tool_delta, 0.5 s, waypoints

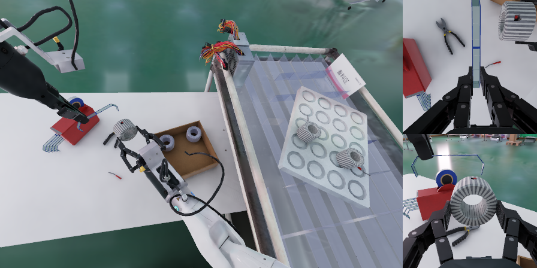R -153 523 265, -67 11 74, 74 -1 67, 62. L -268 468 275, 24 97 9, 71 -12 -70, 10. Camera 717, 14 87 47, 99 -15 0

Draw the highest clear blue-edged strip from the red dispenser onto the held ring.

R500500500500500500483 L532534505497500504496
